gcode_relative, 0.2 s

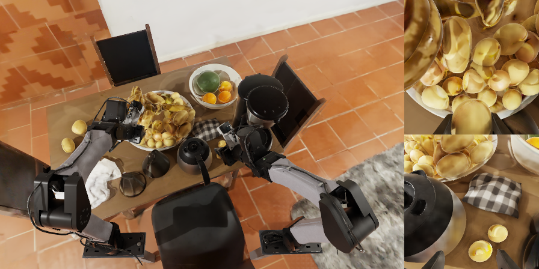R 325 -80 118, 58 52 -63, 64 -77 -4, 55. L 391 242 122, 50 -21 -84, -35 -94 3, 38. Camera -103 4 934, 51 -1 -86, -2 -100 0

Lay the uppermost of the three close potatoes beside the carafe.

T1 G91 G1 X-1.1 Y6.2 Z19.7 A3.5 B-3.2 C2.1 S56.0
T2 G91 G1 X-4.1 Y-15.5 Z12.3 A-2.1 B3.1 C-1.4 S0.0
